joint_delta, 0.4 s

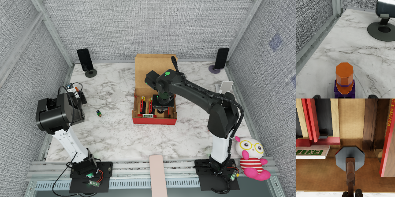R joints 44 109 98 -77 -1 48, 264 -48 130, 1 2 -100, -7 -100 -2, 5. L joints 20 111 35 56 2 1, 432 456 52, 89 29 -35, 31 -95 0, 48. Camera -144 30 856, 55 -1 -84, -2 -100 0

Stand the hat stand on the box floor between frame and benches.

R501515488508503497495 L500500500500500500501
